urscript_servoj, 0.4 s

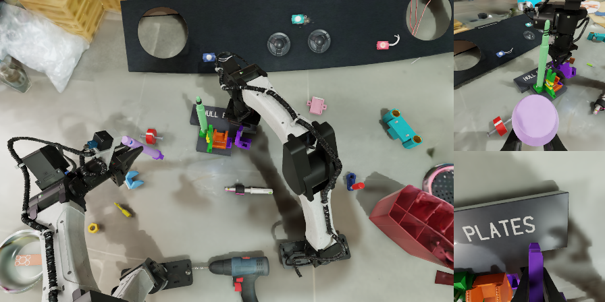R joints 20 130 112 -72 2 46, 414 -86 69, -1 -4 -100, -44 -90 4, 11. L joints 25 78 54 -34 66 56, 325 211 225, 58 -74 -35, -79 -62 0, 22. Camera 87 17 829, 30 -5 -95, -15 -99 0
servoj([0.3481, 2.2761, 1.9514, -1.2632, 0.0364, 0.8013]) # right
rq_move(224) # right
servoj([0.4353, 1.3591, 0.9422, -0.6020, 1.1520, 0.9719]) # left
rq_move(196) # left

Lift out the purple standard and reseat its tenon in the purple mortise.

servoj([0.3425, 2.1985, 1.9752, -1.3166, 0.0296, 0.7884]) # right
rq_move(255) # right
rq_move(255) # left
